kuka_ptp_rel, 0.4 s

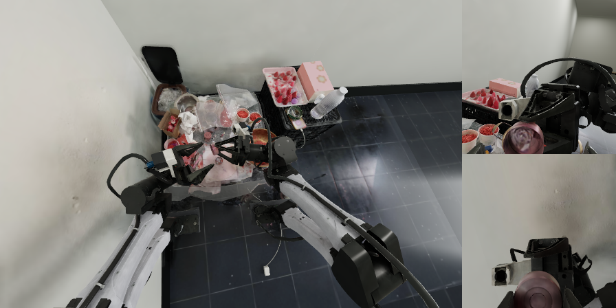R joints 18 71 28 48 -60 107, 249 8 259, 19 98 5, -20 9 -98, 37. L joints -9 58 13 68 57 -27, 226 52 274, 37 -90 22, -93 -36 12, 74. Camera 112 2 654, 28 -8 -96, -11 -99 5

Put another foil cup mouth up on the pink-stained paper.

R: PTP_REL {A1 -0.04, A2 -0.13, A3 0.01, A4 -0.25, A5 0.06, A6 -0.15}
R: GRIP(32.5)
L: PTP_REL {A1 0.25, A2 -0.16, A3 -0.11, A4 0.03, A5 0.24, A6 -0.17}
L: GRIP(74.7)
